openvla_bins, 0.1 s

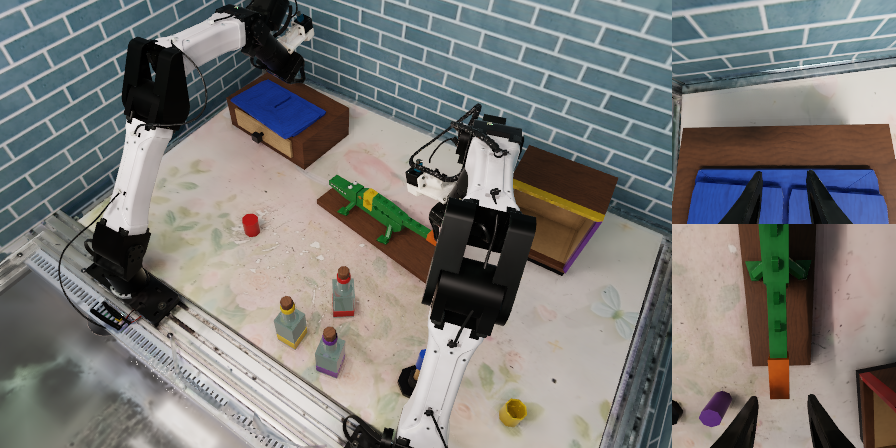R 206 13 875, -12 52 85, 69 -57 45, 40. L -98 -361 1135, 38 13 92, 75 53 -39, 36. Camera 817, 0 -62 -78

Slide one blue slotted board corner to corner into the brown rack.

128 128 128 128 128 128 108 128 128 128 128 128 128 99
